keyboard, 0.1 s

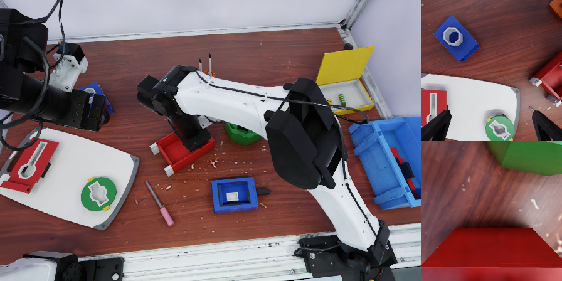R -39 596 297, 14 99 10, 58 0 -82, 17. L -265 430 275, 4 92 38, 99 3 -17, 95. Camera 617, 0 90 44, 100 0 0

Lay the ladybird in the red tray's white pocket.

R> z15
